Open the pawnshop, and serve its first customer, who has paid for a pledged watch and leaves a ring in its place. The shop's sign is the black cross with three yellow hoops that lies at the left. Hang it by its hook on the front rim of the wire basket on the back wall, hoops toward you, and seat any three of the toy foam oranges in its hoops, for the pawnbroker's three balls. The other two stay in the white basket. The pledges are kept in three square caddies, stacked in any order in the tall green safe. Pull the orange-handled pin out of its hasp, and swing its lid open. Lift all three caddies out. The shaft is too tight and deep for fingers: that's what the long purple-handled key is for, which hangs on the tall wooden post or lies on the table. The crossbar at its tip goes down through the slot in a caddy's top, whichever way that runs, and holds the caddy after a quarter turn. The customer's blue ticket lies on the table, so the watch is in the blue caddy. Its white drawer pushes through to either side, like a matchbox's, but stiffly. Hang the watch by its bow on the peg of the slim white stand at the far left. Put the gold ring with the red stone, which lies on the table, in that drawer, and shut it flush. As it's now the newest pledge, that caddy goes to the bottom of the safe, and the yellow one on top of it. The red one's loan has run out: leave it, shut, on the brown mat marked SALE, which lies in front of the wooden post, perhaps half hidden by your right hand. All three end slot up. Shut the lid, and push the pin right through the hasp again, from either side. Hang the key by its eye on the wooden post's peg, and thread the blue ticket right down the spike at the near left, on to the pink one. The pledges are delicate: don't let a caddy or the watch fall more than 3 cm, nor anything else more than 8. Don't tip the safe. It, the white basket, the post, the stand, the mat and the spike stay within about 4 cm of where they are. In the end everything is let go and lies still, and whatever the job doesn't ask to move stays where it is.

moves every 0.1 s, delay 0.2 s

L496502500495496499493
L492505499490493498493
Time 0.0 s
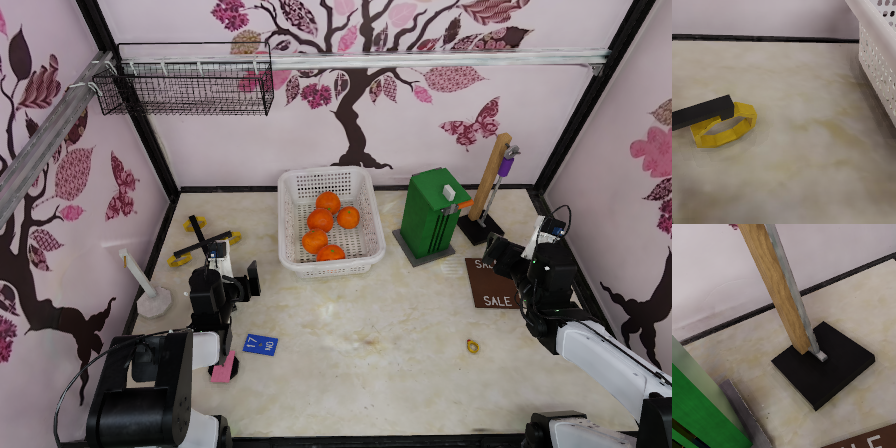C549 R594666386509532594593530481094 L438685385499533594600497502094

L486502501485488497487
L483495503483484496491
L481493502481482495486
L481497498479481495490
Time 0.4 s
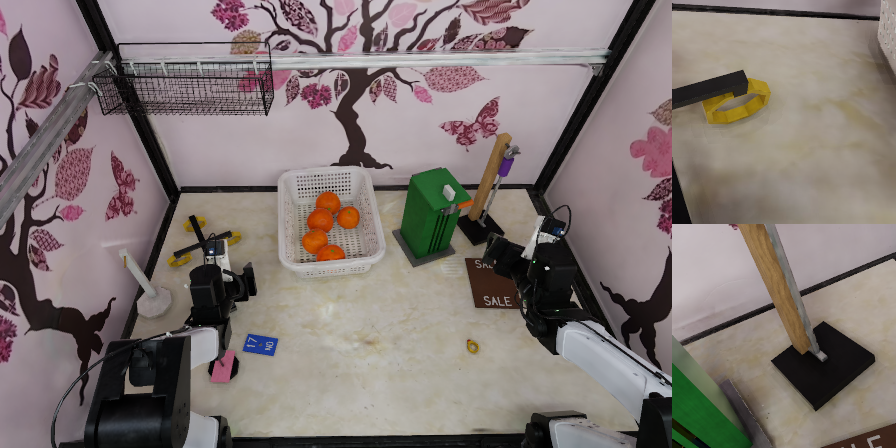C549 R594666386509532594593530481094 L435685386492543590599496511080

L480502495477480495485
L480503493476480495490
L480504493477481495486
L482508491478483496490
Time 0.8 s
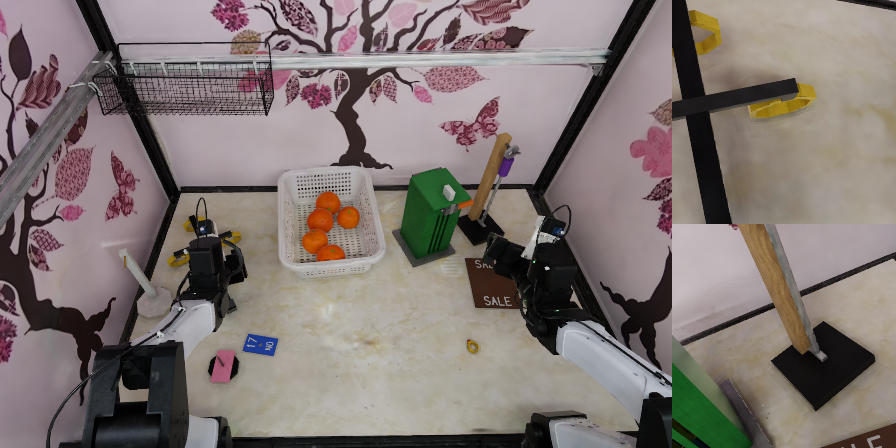C549 R594666386509532594593530481094 L430681389480558579596494528061

L484510489480485497494
L485505492482486497494
L484499497485486497494
L487497498490489498500
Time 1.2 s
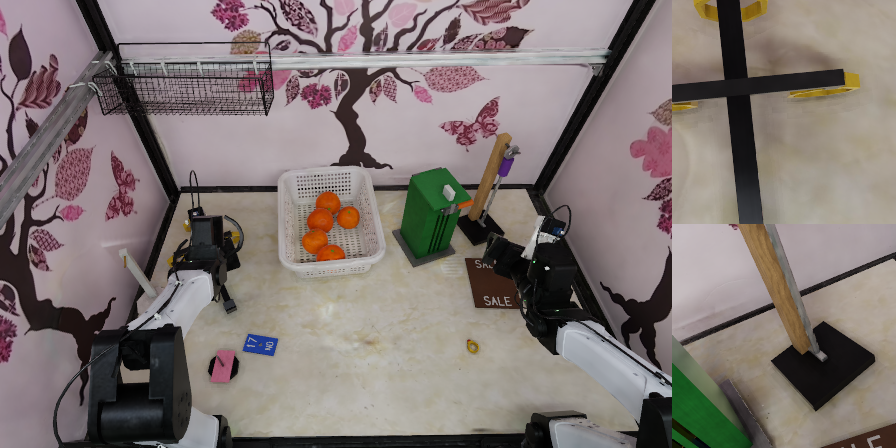C549 R594666386509532594593530481094 L426681389473572565591497541050

L489500495493492499500
L492504491494494500500
L494502494496496501500
L494499498498496501500
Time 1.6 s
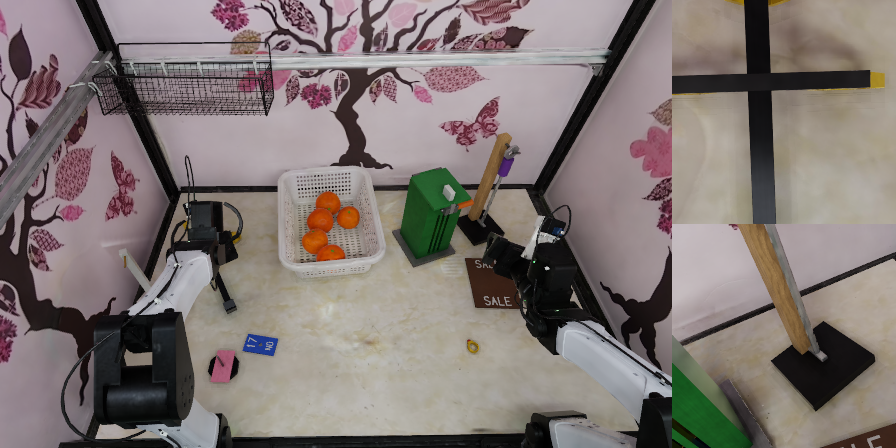C549 R594666386509532594593530481094 L425681389471577557588498547047

L494498500499497501500
L495498500
L496499500
L498499500
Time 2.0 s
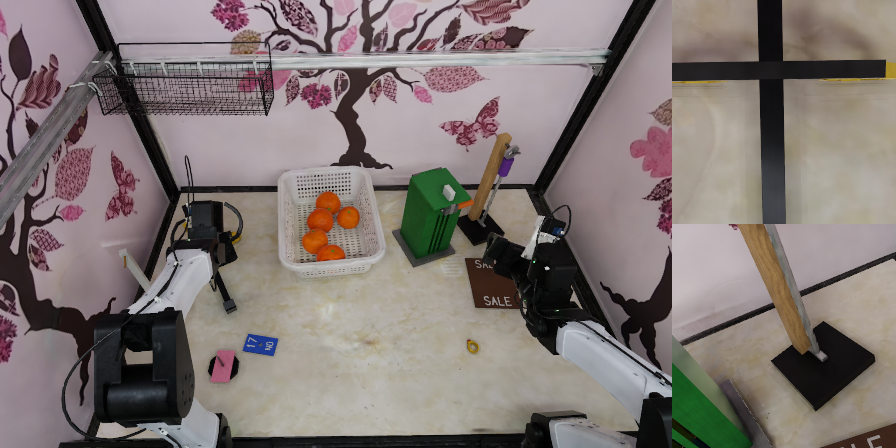C549 R594666386509532594593530481094 L424681389469577555587499549047

hold
hold
hold
hold
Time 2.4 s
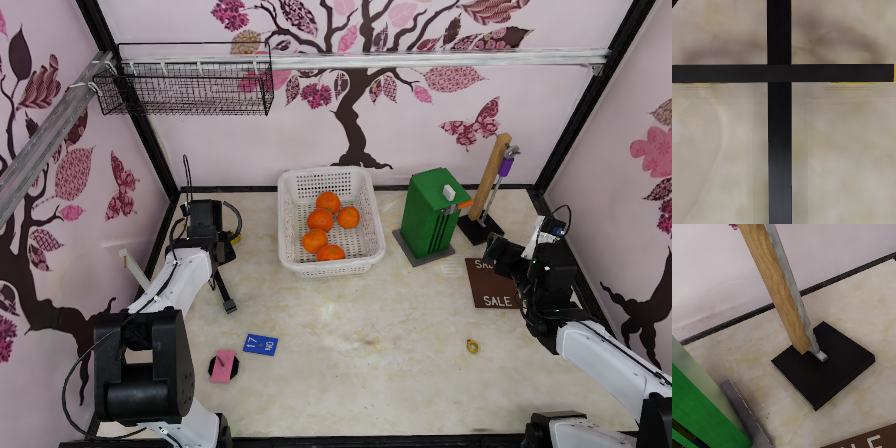C549 R594666386509532594593530481094 L423680389469578555587500550047

L497508508501500500500
L493517516502500500500
L489526523
L488529528504501501500
L491523526505502501500
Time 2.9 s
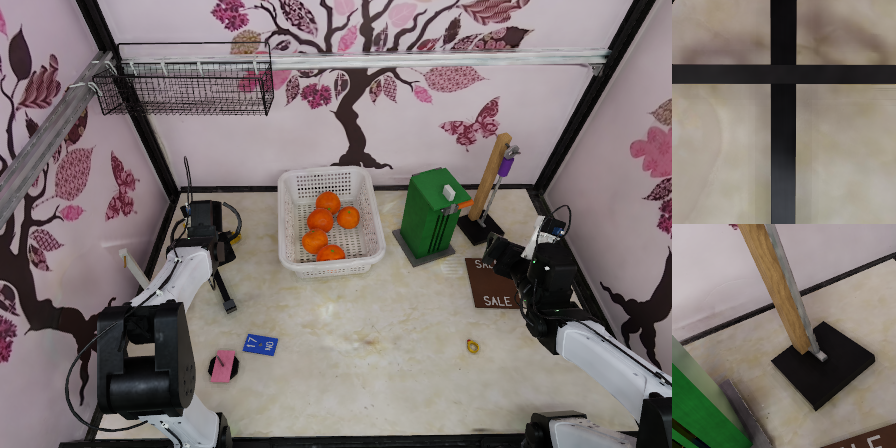C549 R594666386509532594593530481094 L421686391467579553586501552047

L494519524505503501500
L495515521504503500500
L496514518503504500500
L498508515503504500500
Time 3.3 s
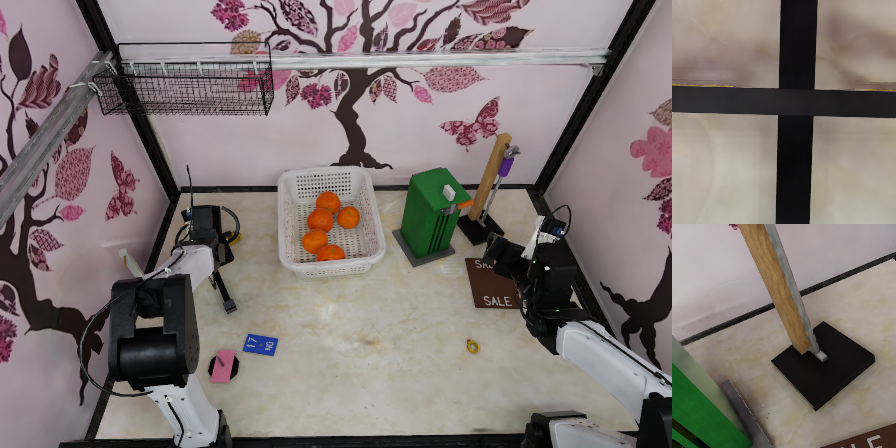C549 R594666386509532594593530481094 L417695397466578553585501553047

L500505514503504500500
L501503514504504500500
L500504513503504500500
L500506511502503499500
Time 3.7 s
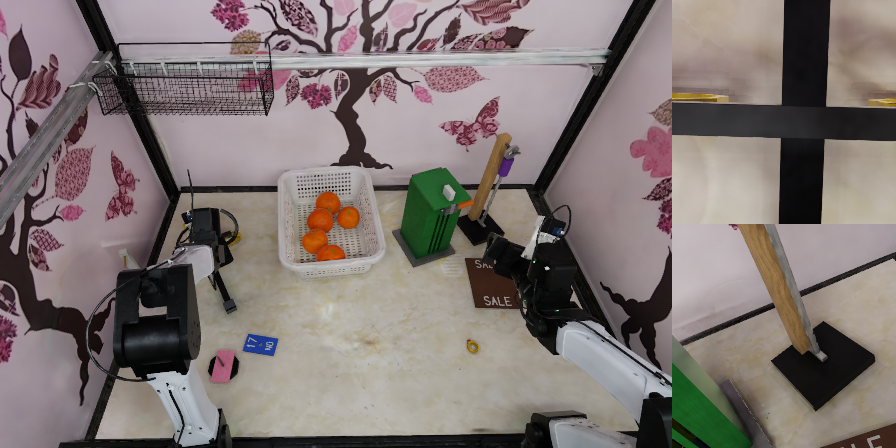C549 R594666386509532594593530481094 L416698399466578553585501553047

L500505511502503499500
L500504511502503500500
L501505511502504500500
L501504509502504500500
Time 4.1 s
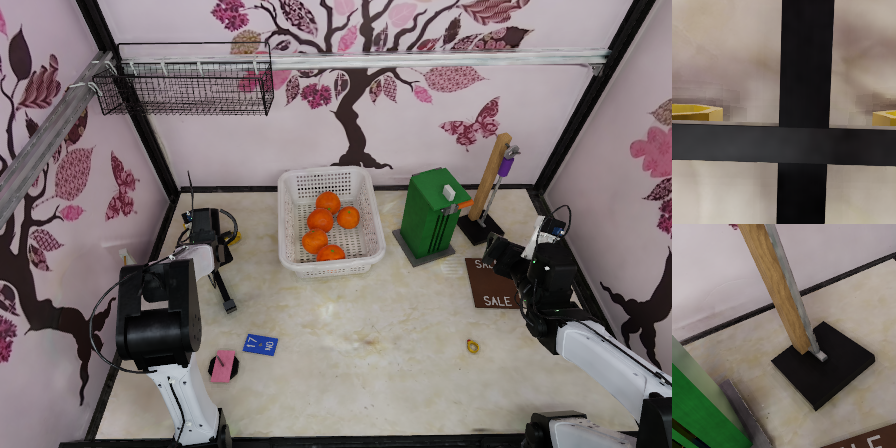C549 R594666386509532594593530481094 L414701401466578552585501553047

L502501507502504500500
L503499506502503500500
L503498506502503499500
L504498506502503499500
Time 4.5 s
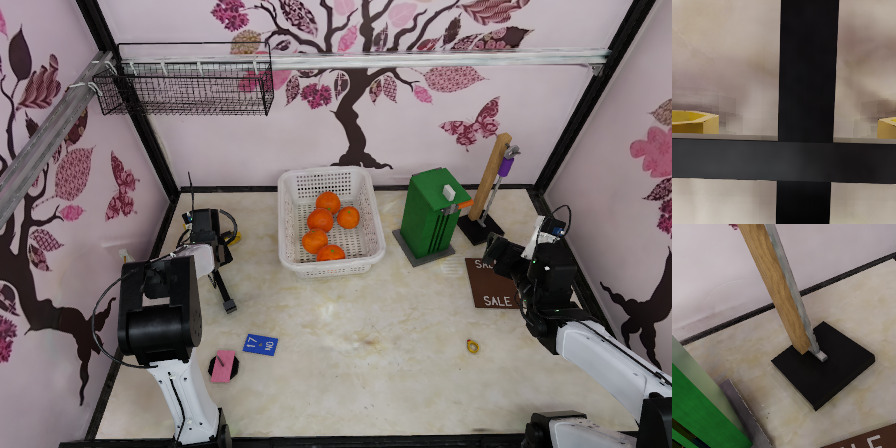C549 R594666386509532594593530481094 L414702401466578552585501553047

L503499505502503499500
L503500504502503500500
L502500503
L501502500
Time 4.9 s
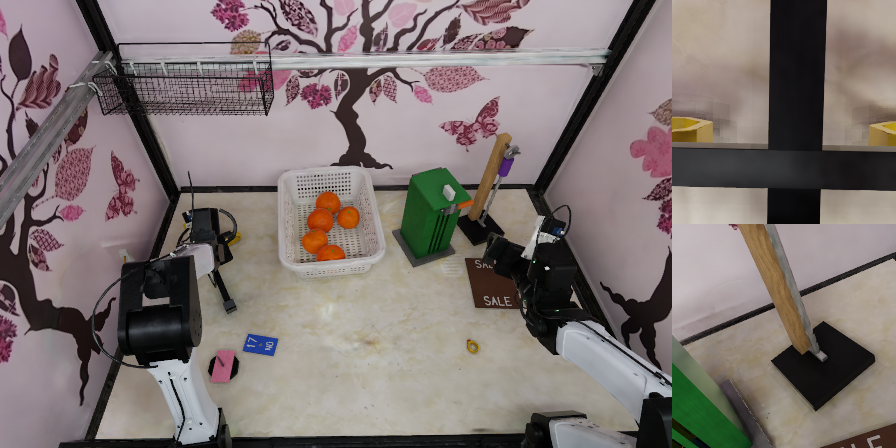C549 R594666386509532594593530481094 L414701403467577554586500552047

L501503498
L501504497
L501504497
L500504496
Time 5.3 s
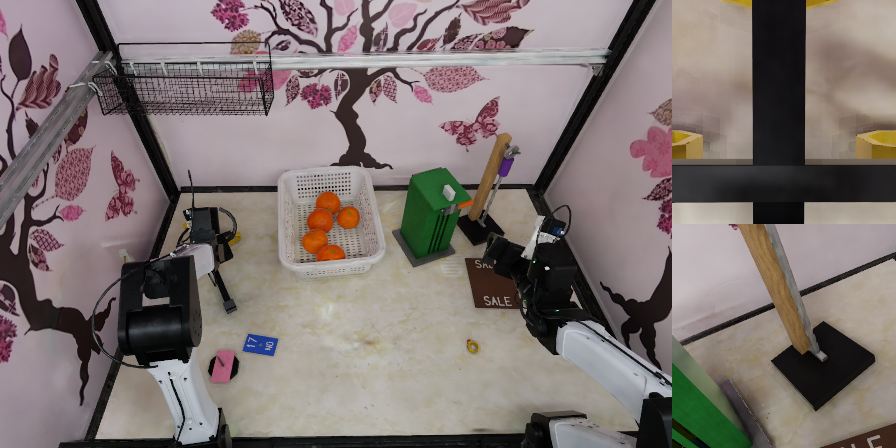C549 R594666386509532594593530481094 L415700404468576556586499550047

L501504496
L501503497
hold
hold
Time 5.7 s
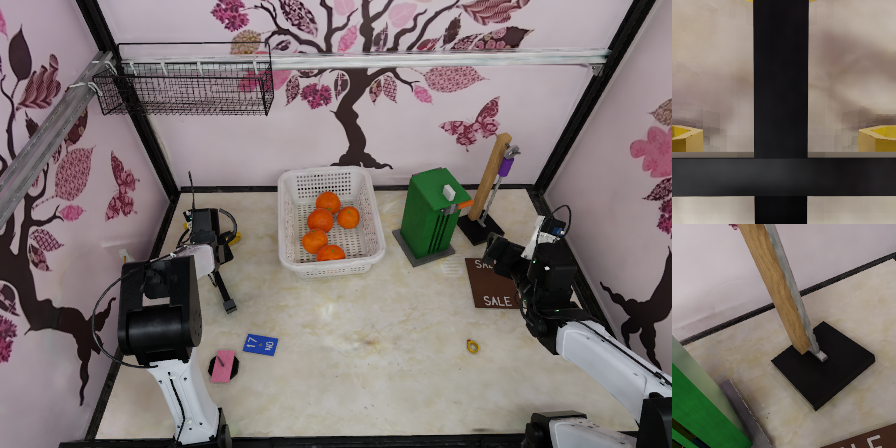C549 R594666386509532594593530481094 L415701403468577555586500550047

hold
R492499497500496496484 L500500500499500500460
R485498494501493492484 L500500500499500500460
R475496489502488487471 L500488494498500500474
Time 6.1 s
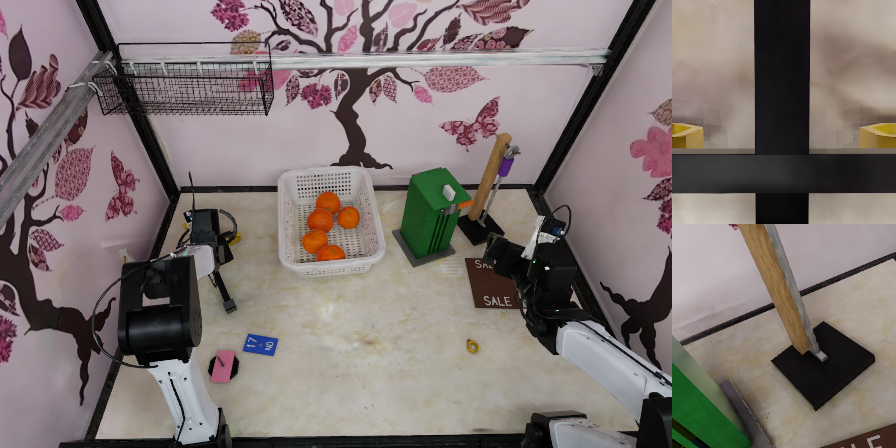C549 R594666386509532594594530481087 L415701403468577555586500550027

R468495485503484483479 L501475488498500500485
R470493485503484483475 L503461483497500499485
R473494486503486484486 L505449481498501500485
R476496488503487485493 L505439486
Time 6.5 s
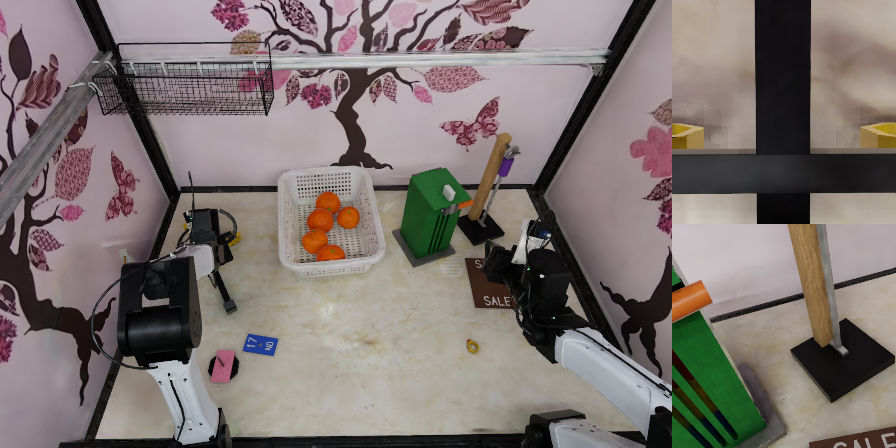C549 R586665382500529596598518495052 L415701400468579552586501550016

R474499487503486484495 L510432494504503501490
R472498486503485483495 L514432496505504500490
R476497488503487486500 L513443497505504500490
R474496487504486485500 L521449496504505500490
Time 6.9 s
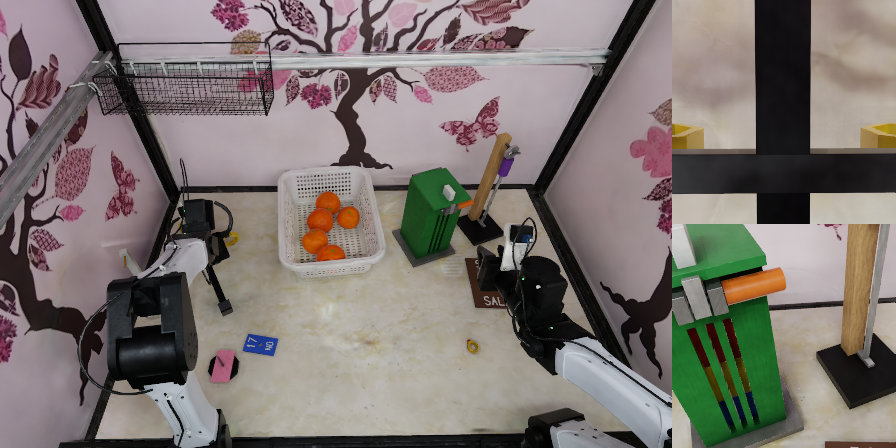C549 R579664379491526596600504508041 L416687395469581550587502550016

R472497485505485483500 L526452496503506500490
R468498483506483481500 L533450498504508500490
R467496482507482480500 L535448499505508500490
R468496482508483480500 L536448498506508499490
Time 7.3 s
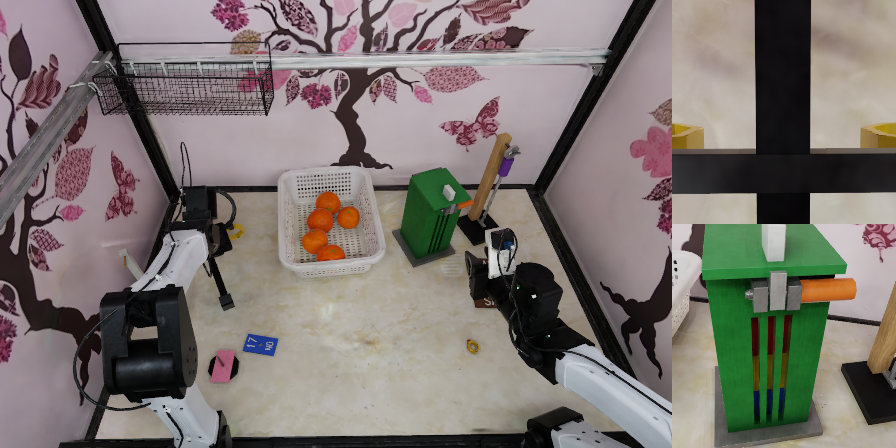C549 R570662375480523595597488523040 L424679394473582550590503544016

R468495482509482480500 L536451497505508499490
R469496481509483481500 L536453494504508499490
R469495481510483481500 L537455492504508498490
R468495480511482481500 L537456490504508498490
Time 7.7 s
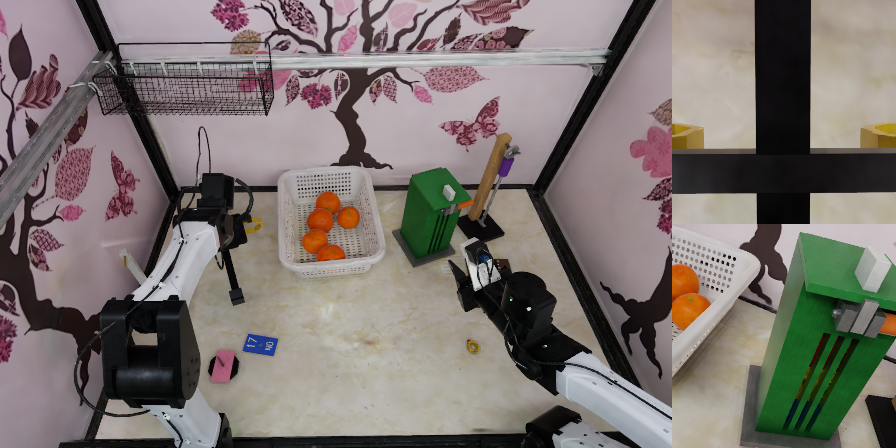C549 R560660370468521592587469537040 L435671394478583552594503534016

R469495480512483481500 L537456488505508498490
R470494480513483482500 L537456487505508497490
R470493479514483483500 L537457485505508497490
R471491479516483484500 L537458483504508497490
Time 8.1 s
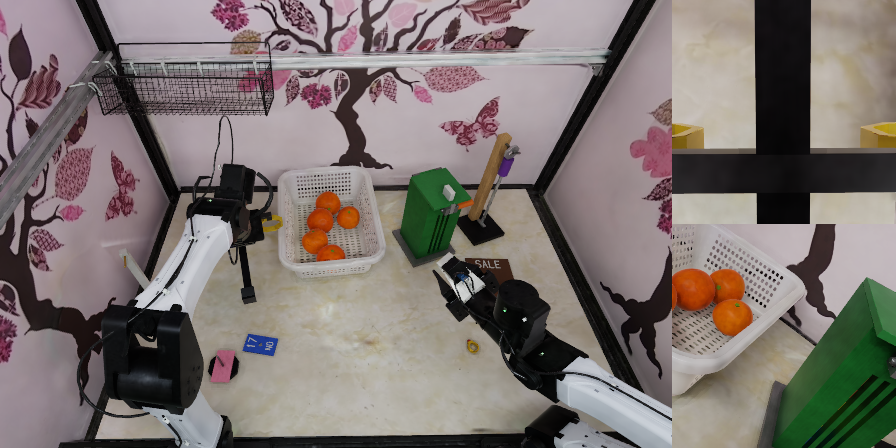C549 R550659364455519587572450548040 L447664391484584552597503524016

R470489478517483485500 L537459481504508497490
R470488478518483485500 L535461479504508497490
R470487477518483486500 L534462477504508497490
R470487477519483487500 L533463474504508497490
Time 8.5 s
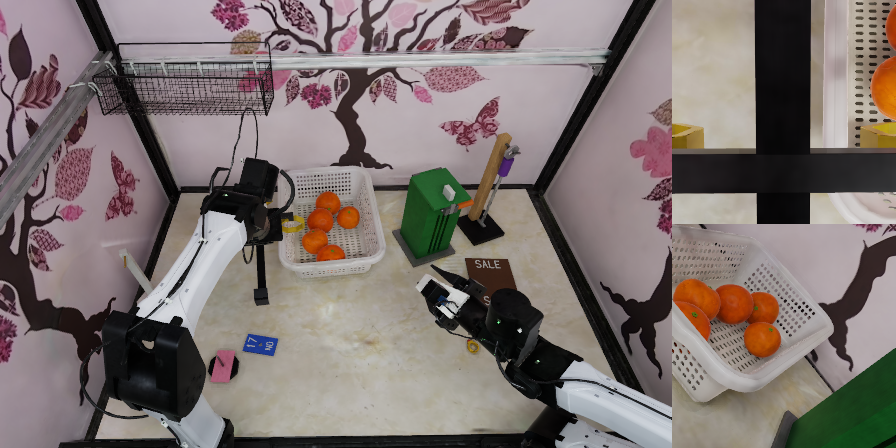C549 R541658358443516581554433551040 L460659387491585552599503513016

R470488477519483487500 L532464473504508496490
R470488476520483488500 L531465471504509496490
R470488475520484488500 L530467470503509496490
R470487474521484489500 L529468469503509496490
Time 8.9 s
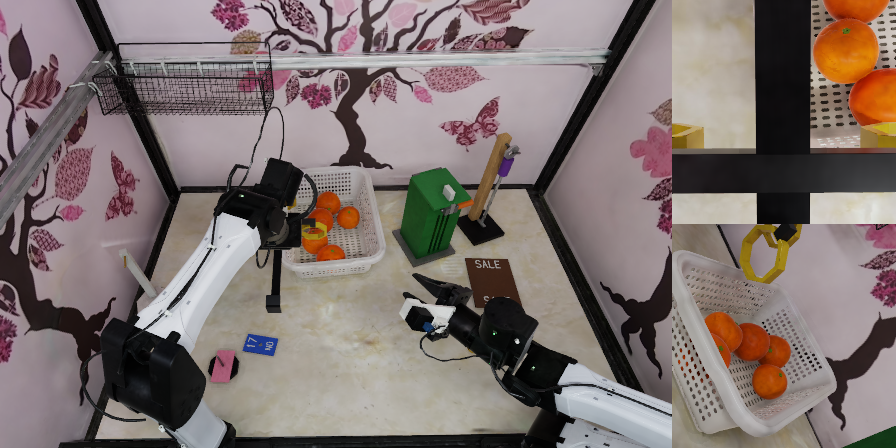C549 R532656351432512572535419546040 L471654379497586551600503501016

R470486474522484490500 L529470467503509496490
R471485474522484491500 L526473465503509496490
R470484473523484492500 L525475463503509496490
R470481471523485493500 L523477462503509496490
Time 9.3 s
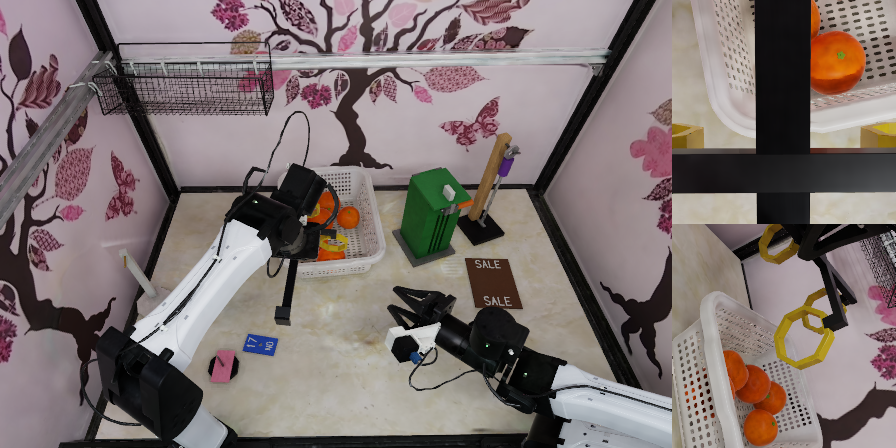C549 R523655343422510562516408535040 L481651370503587549599503489016

R469479471524485494500 L521480461502510496490
R469476471525485495500 L519483461502510497490
R470474472525486497500 L517487461501509497490
R478475480519489500500 L511490471501506498490
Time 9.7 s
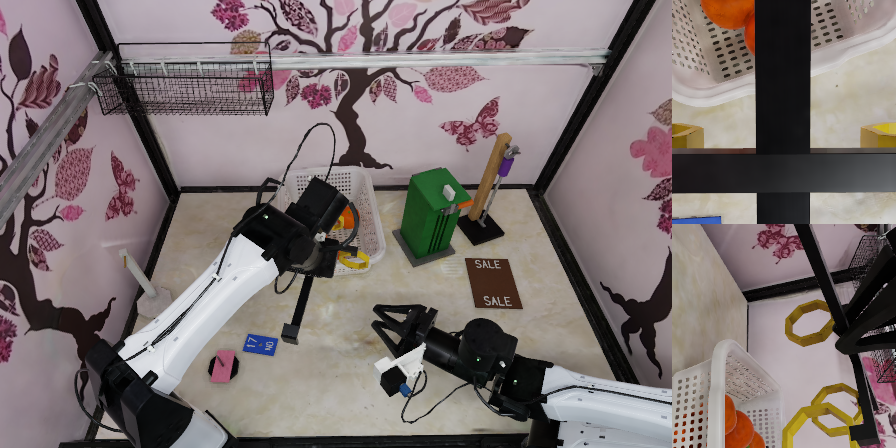C549 R514655334414508550501402518040 L490648359511587548597502475016

R480476481518490501500 L502491483501502498490
R481477483516491502500 L497490493502499497490
R479478480515491502500 L495490496502498497490
R482479483513492502500 L496490496502498497490
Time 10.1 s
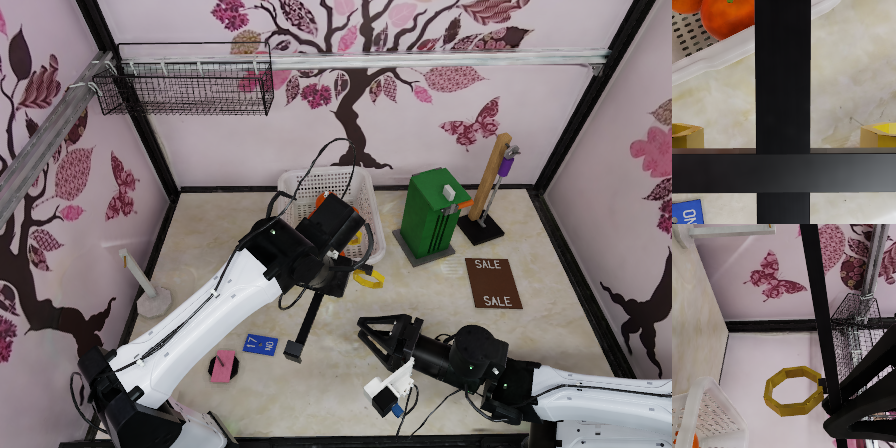C549 R508653328409505542495400502040 L495648353514588546595502468016

R486479486511494503500 L496489496502498497490
R488480489509495503500 L496490497502498497490
R489482489508495503500 L497492498502499498490
R489483490507495503500 L499495500
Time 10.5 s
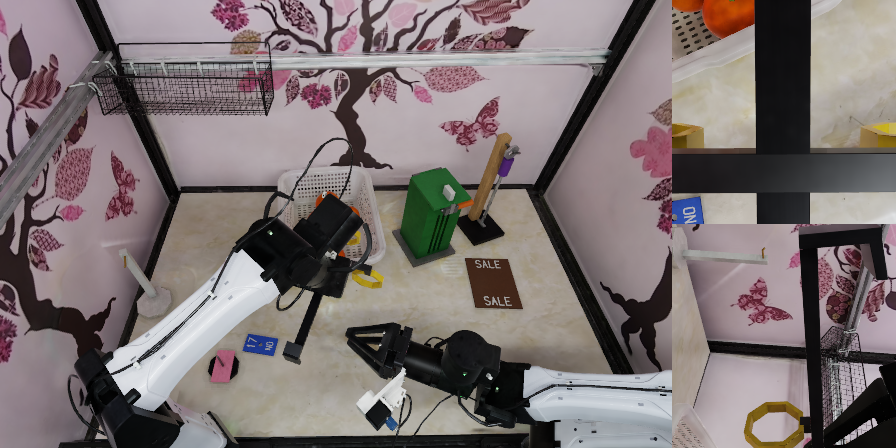C549 R504651324407503536494401492040 L494647352515587547595501469016

R489484490506495503500 L500498501
R489484490506495503500
R490484491505496503500
R492484493504496503500
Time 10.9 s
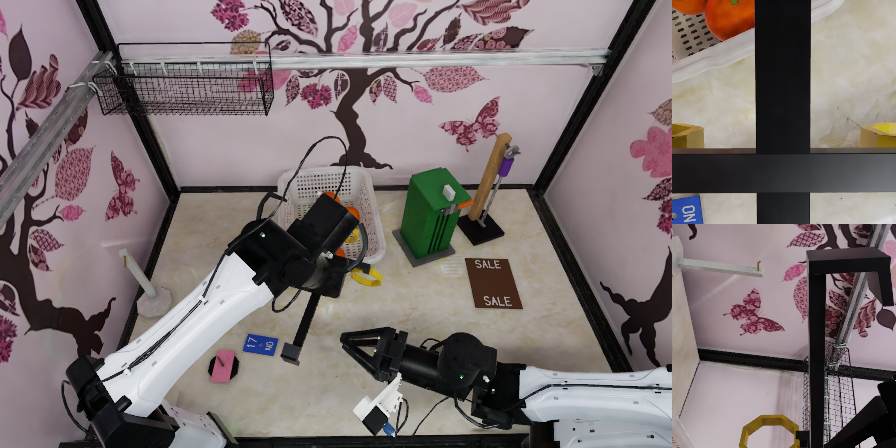C549 R502651322406503533493401487040 L493646351515587548595500470016

R494484495503497504500
R496485496502498504500
R496487496502498504500
R496487496502498504500
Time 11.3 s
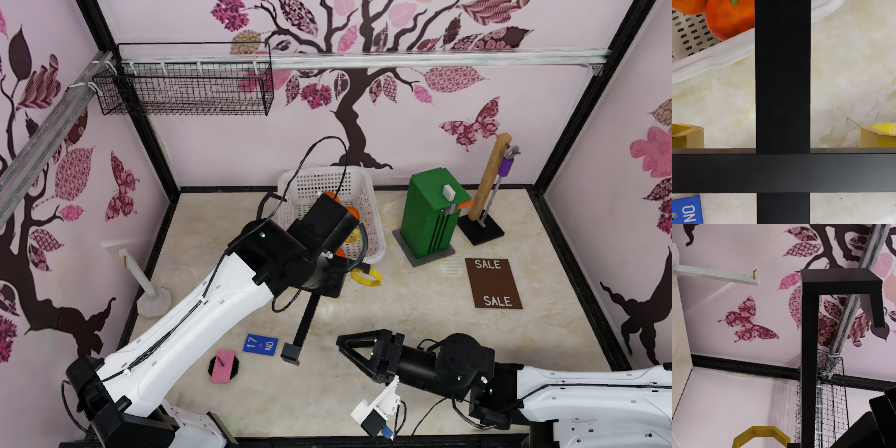C549 R501650321405502532493401485040 L493646351515587548595500470016

R496487496502498503500
R497488497501498503500
R498491498
R499496499
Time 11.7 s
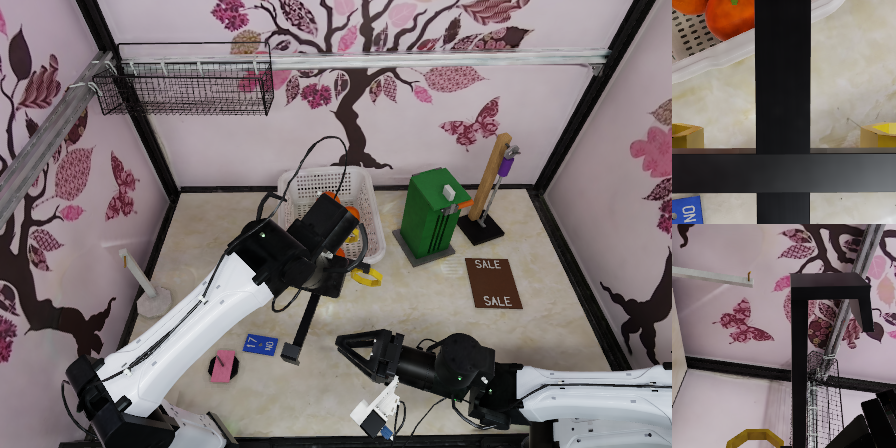C549 R500648320405500531495401484040 L493645351515586548595500470016

hold
hold
hold
hold
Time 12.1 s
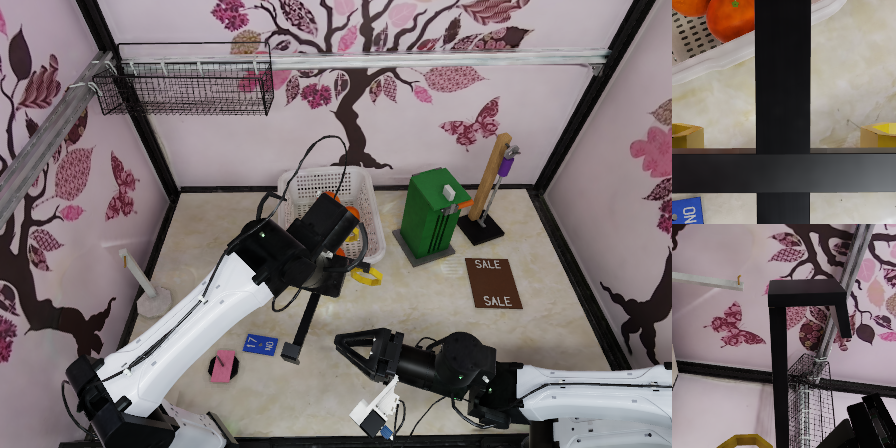C549 R500647320405499530496401483040 L493645352515586548595500470016

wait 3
R488500504
R476500507500501501500
R477500507
R480500506
R483497505
R482495506
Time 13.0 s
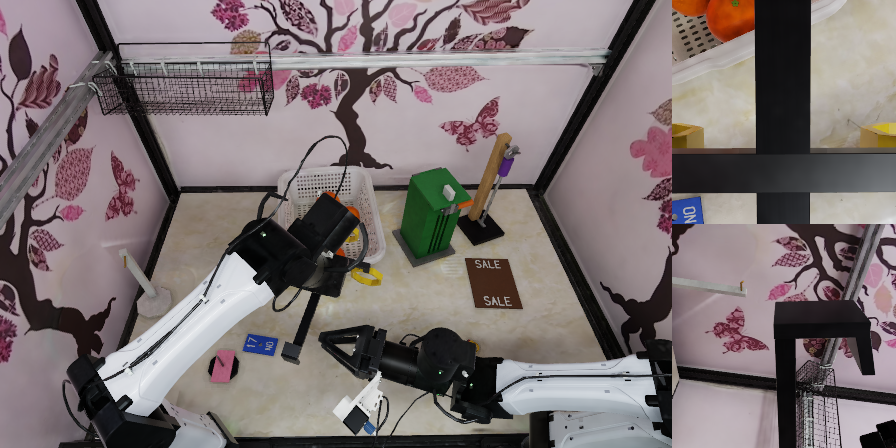C549 R493648321404500529495401484040 L493645352515586548595500470016

R486498505
R490500504
R491500504500501500500
R491500504
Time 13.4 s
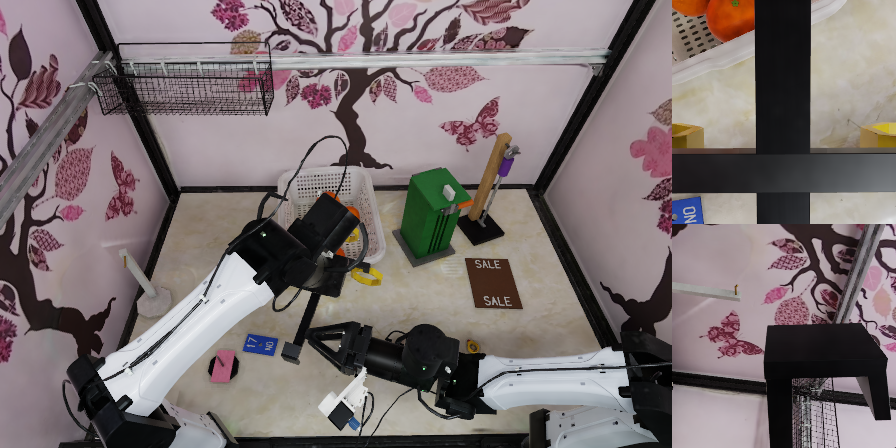C549 R488648323404499529496401483040 L493645352515586548595500470016

R491501504
R492503504
R491504504
R492503504
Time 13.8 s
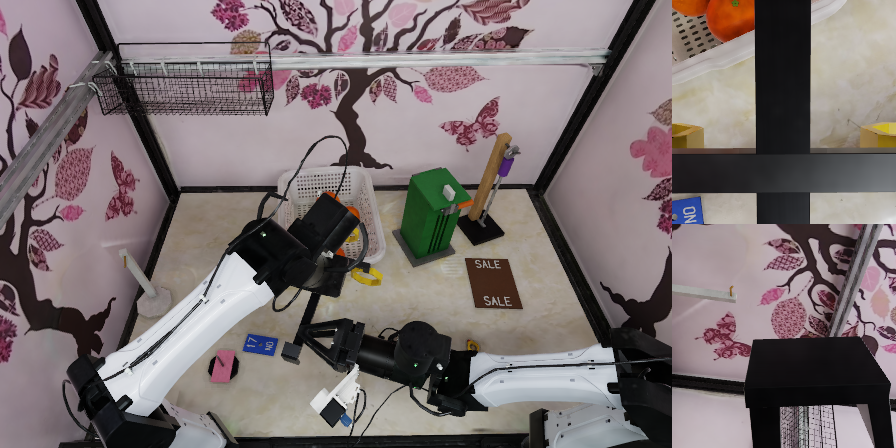C549 R485647323404498529497401483040 L493645352515586548595500470016

R495502503
R498501502
R500502502
R500502502
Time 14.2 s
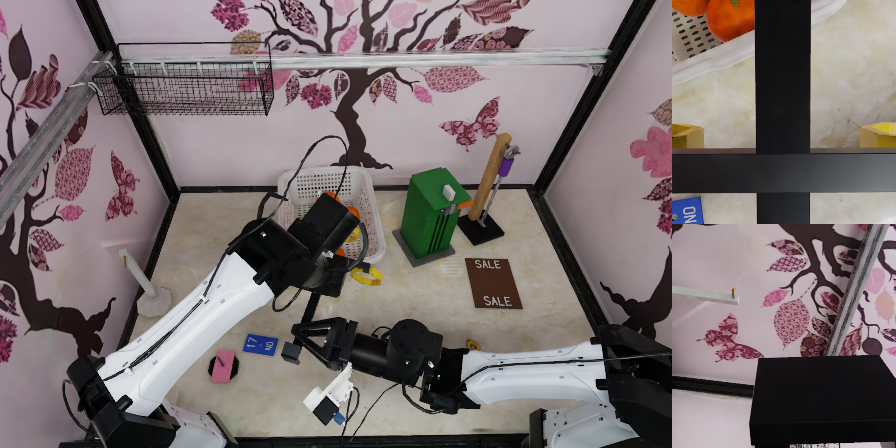C549 R483647324404499529496401483040 L493645352515586548595500470016

R500502502
R500502502
R500502502
R500501501
R501501501
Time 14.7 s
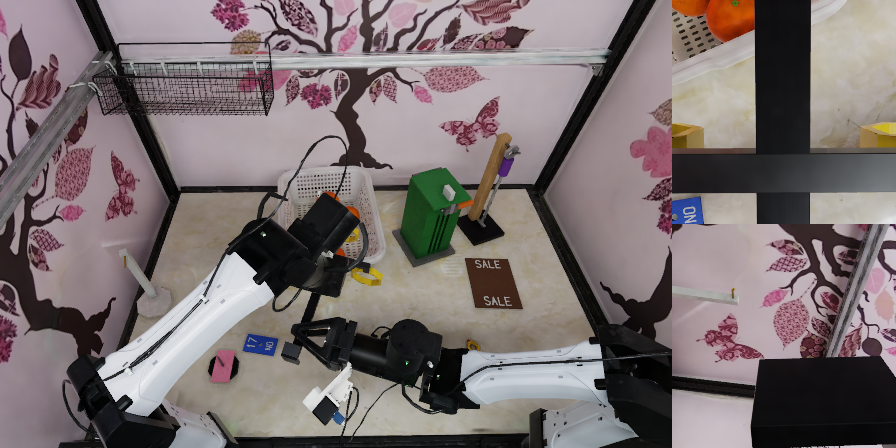C549 R483647324404499529496401483040 L493645352515586548595500470016

hold
hold
hold
R500501500500500500460
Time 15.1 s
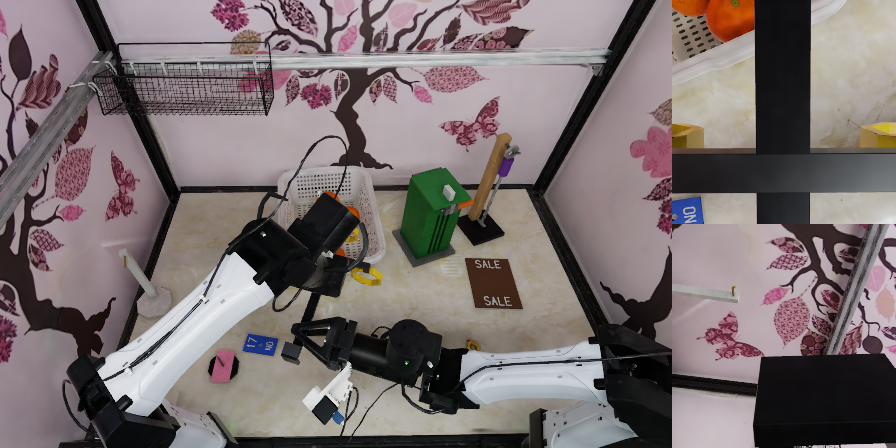C549 R483647324405498530496401483040 L493645352515586548595500470016

R500501500500500500460
R500501500500500500482
R501498499500499501492
R500498499500499501492
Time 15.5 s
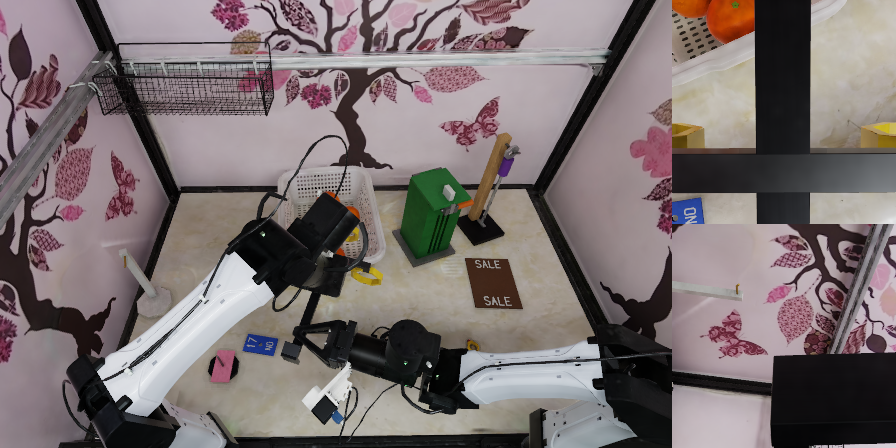C549 R483648325405499531495401484008 L493645352515586548595500470016

R500498499500499500492
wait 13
L500501500500500500531
L500501500500500500531
L500501500500500500525
R501494502501502503492 L498502498
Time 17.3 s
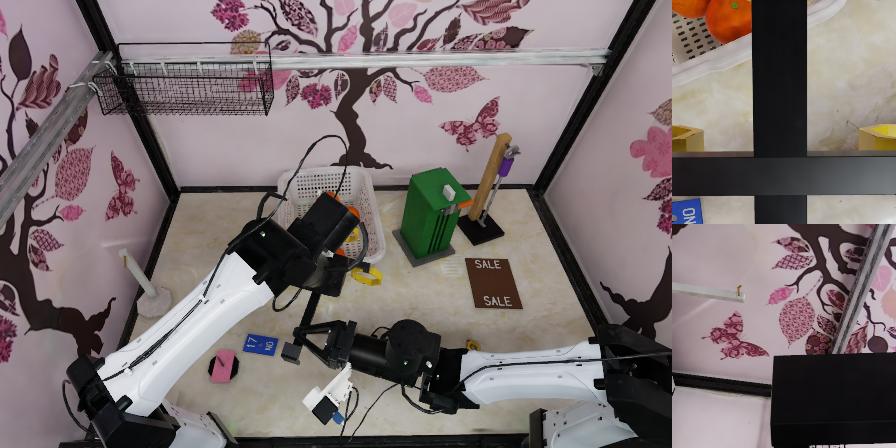C549 R482649324404502529494401484008 L494645352516586549595499470045

R501493503501502503492 L498503497
R501493504501502503492 L498503497
R501493503501502503492 L493492489498499502500
R501493502501502503492 L489481482497499503500
R501494502501501503492 L484467480502501500500
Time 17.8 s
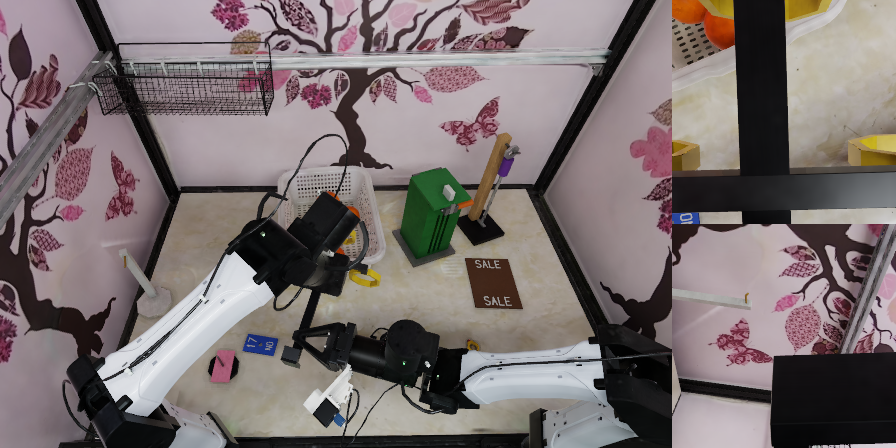C549 R482649324404502528494401484008 L494645352516586549595500470046

R501496502 L482458482507504498500
L481466484507505498500
R502498502495501502492 L482470489508507497500
R505497504489502503492 L484476494510508497500
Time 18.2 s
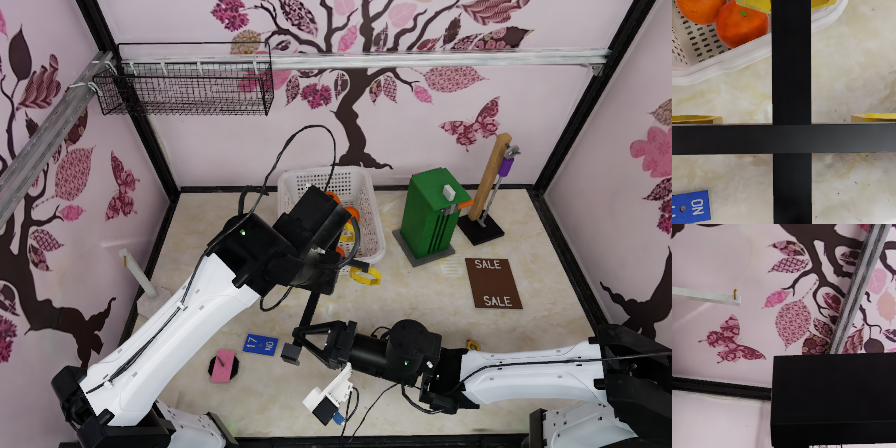C549 R483647324404498529497401484008 L490635348518583552595498469046

R508493506482503505492 L486479498510509496500
R511489507477503507492 L489481499511510495500
R512489509474503508492 L490480497513511493500
R512491510473503507492 L489479495516513492500
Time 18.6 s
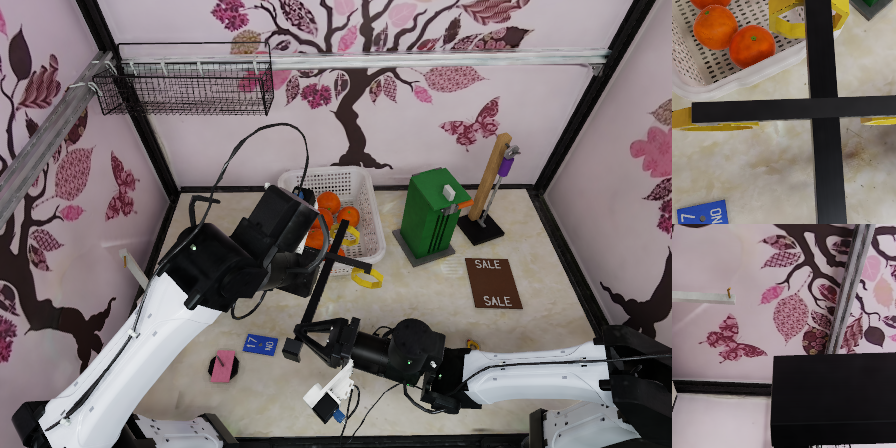C549 R484644325405496531503400496008 L483628346524577559594498465046

R511494510472503507492 L491481493515512492500
R511494509471502506492 L495482492514511493500
R511494509471502507492 L502485493512511494500
R511493510471503507492 L505490494510510495500
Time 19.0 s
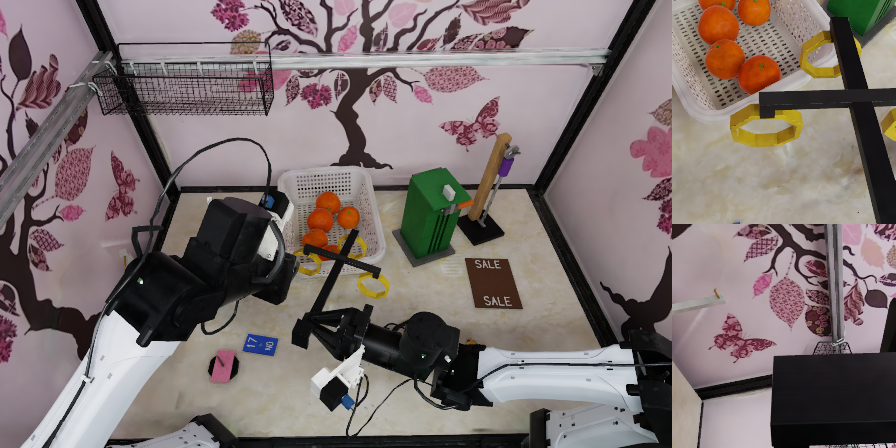C549 R488638327406494535514403520008 L477624343532567567591498459046

R511494510471503507492 L505491494510509495500
R510495509470503506492 L505490492510509495500
R510495510470502506492 L505489491511508495500
R510495509470502506492 L506489490511508495500
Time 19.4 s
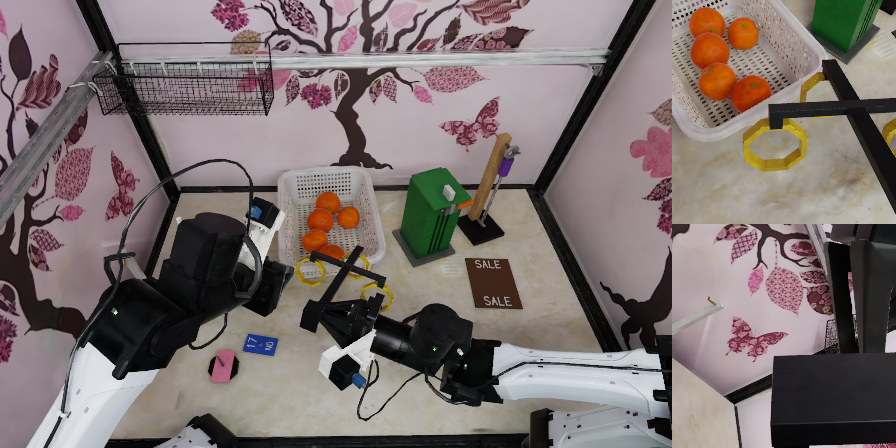C549 R492633329408493539525413543008 L476624340539561570588498453046

R510497510470502507492 L506490489510508495500
R509498510470502507492 L507491489510508495500
R507498511471502507492 L507492487510509495500
R505497512471502508492 L507492484511509495500
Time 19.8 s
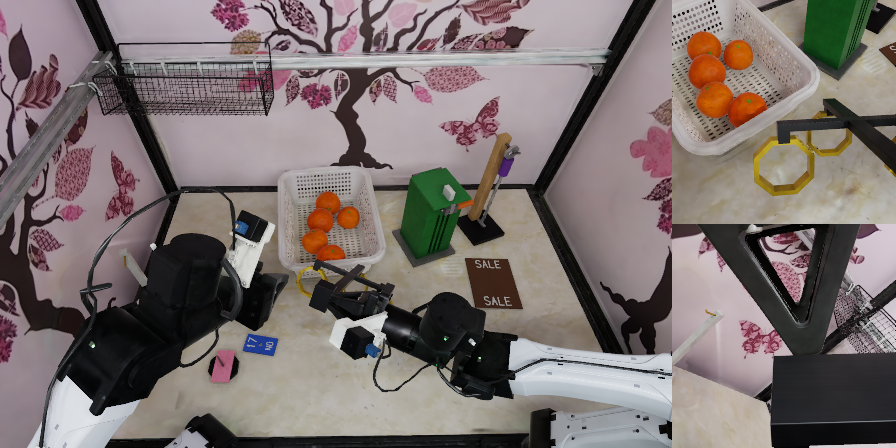C549 R495627331409494542534431563008 L475623337543553573587499450046

R504497513471502509492 L506490489509507496500
R503497513471502509492 L507490494507505497500
R502497514471502510492 L505490501504503498500
R500497515471502510492 L505492501503503498500
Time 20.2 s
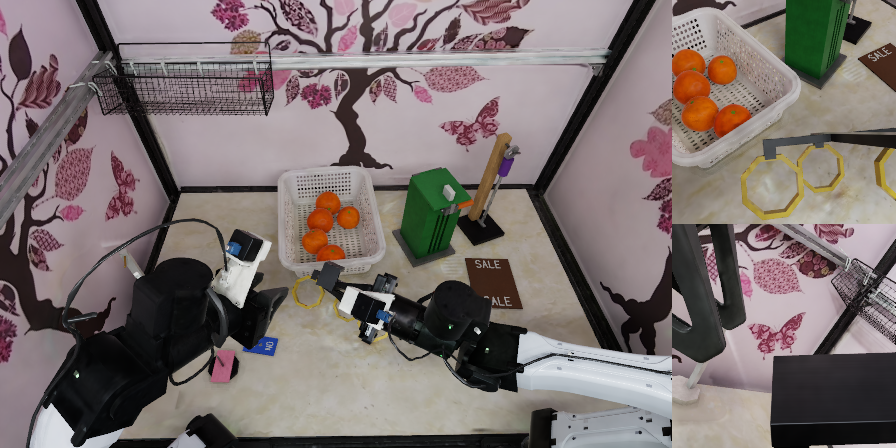C549 R496624335411495545542453577008 L475622332549547574584499445046

R497499517471502511492 L504493501503502498500
R495502518471502511492 L505493501503503499500
R492507520471502510492 L504494501503502499500
R491510520471502509492 L503496500
